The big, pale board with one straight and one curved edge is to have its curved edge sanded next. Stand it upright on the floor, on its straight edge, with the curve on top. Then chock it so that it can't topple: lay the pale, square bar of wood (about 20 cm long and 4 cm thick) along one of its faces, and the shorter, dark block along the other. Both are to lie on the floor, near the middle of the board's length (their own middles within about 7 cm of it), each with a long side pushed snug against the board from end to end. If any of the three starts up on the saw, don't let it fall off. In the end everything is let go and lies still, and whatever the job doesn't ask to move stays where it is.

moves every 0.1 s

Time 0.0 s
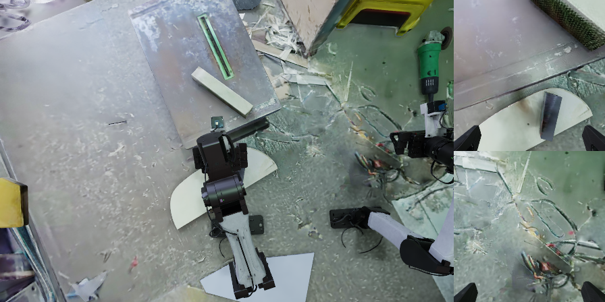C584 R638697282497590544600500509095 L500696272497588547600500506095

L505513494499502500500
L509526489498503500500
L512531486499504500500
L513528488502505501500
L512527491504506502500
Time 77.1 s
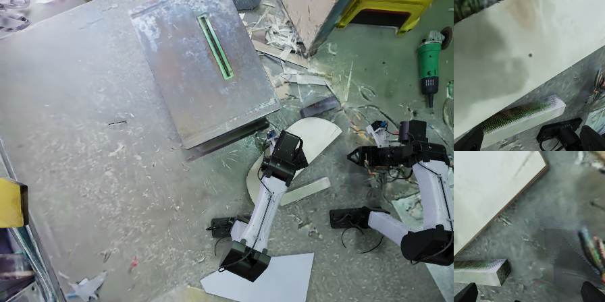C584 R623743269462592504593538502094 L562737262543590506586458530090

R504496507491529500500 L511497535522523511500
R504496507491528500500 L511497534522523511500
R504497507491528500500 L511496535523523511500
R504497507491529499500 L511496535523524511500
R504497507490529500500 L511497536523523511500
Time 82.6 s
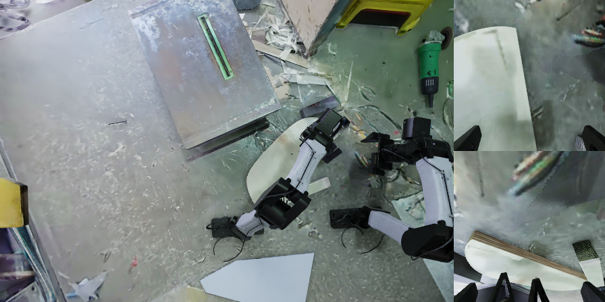C584 R626742270464593505486500401094 L598754279550586495551466421094

L486481514508500504500
L486482514508500504500
L486486514508499504500
L486489513508499505500
L487491513508499505500
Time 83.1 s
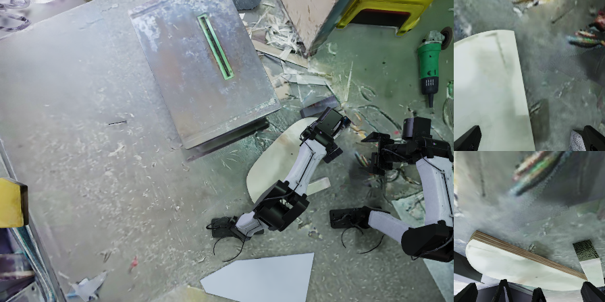C584 R626742270464593506486500401094 L597751279551586495550466420094

L487493514508499505500
L488493514508499505500
L488493514508499504500
L488493514508499504500
L488493514508499504500
L488493514508499504500
L488493514508499504500
L489494514508499505500
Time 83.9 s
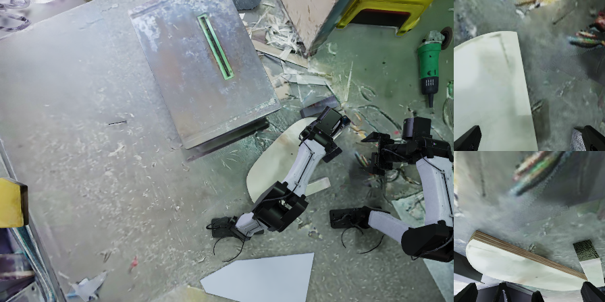C584 R626742270464593506486500401094 L596750280550586498550469419094

L491497511506499505500
L495500507504499504500
L496501505502499503500
L496501504502499503500
L497501504502500502500
L497501504502500502500
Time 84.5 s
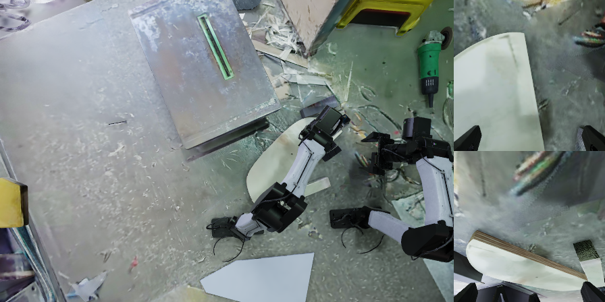C584 R626742270464593506486501401094 L595749282549587500551472419094

L497501504502499502500
L497501504
L497501504
L497501504
L497501504
L497500504
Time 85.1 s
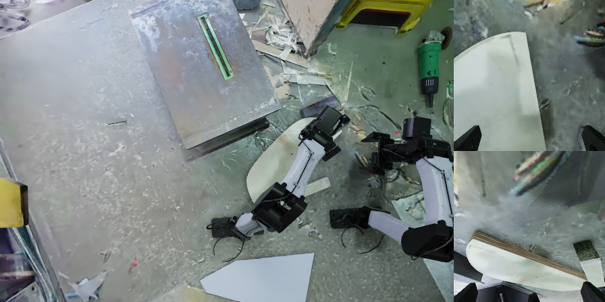C584 R626742270464593506486501401094 L595749282548588501551473419094

L498500503
L499500502
hold
hold
L492503512497498504500
L484507523494496508500
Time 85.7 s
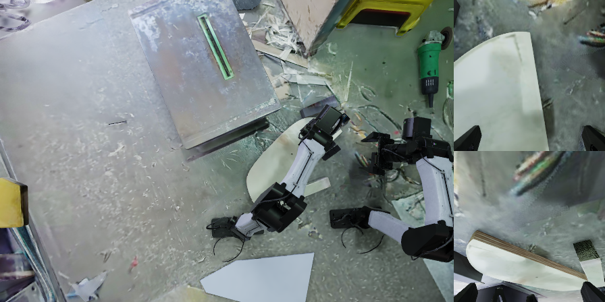C584 R626742270464593506486501401094 L594747284547588502553474419094

L477513533490494511500
L471528530486494515500
L468537521482494517500
L470535513482496517500
L476528506485497514500
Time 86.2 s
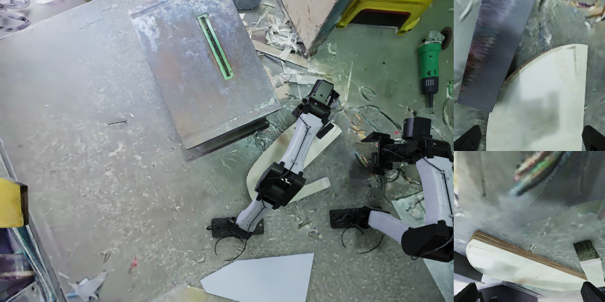C584 R626742270464593506486501401094 L585750301536593499564474427094

L482527498487499511500
L487530492489500508500
L492533491491501506500
L494535492492501505500
L495532492493500504500
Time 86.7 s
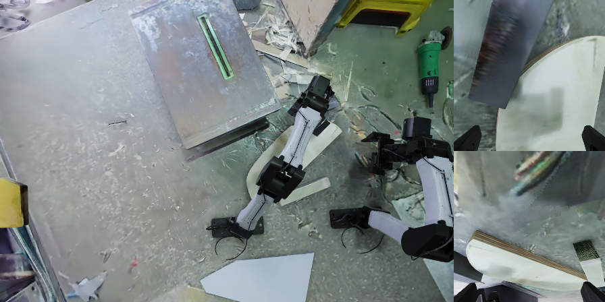C584 R626742270464593506486501401094 L582753301531595494566474429094

L496533492494500504500
L497533493494500503500
L498531495495500503500
L499530495495500503500
L499531495495500503500
